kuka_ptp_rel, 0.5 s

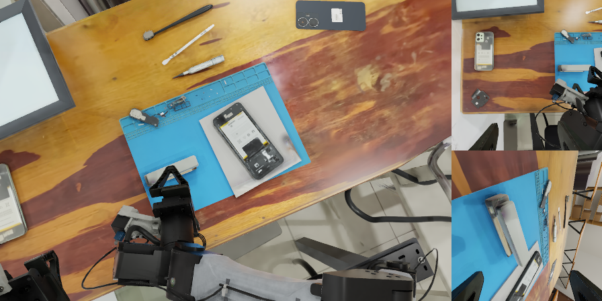R joints 60 118 79 -31 50 -25, 326 82 78, 77 -19 -61, 59 -14 79, 91. L joints 13 76 94 -82 6 12, 276 274 301, 45 0 -89, 0 -100 0, 62. Camera 244 10 790, 15 -7 -99, -39 -92 0

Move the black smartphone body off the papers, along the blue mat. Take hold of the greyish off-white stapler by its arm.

R: PTP_REL {A1 -8.33, A2 -2.70, A3 4.62, A4 -14.45, A5 -12.32, A6 12.64}
R: GRIP(91.6)
L: PTP_REL {A1 -2.14, A2 0.69, A3 -11.88, A4 10.24, A5 9.81, A6 14.84}
L: GRIP(61.7)
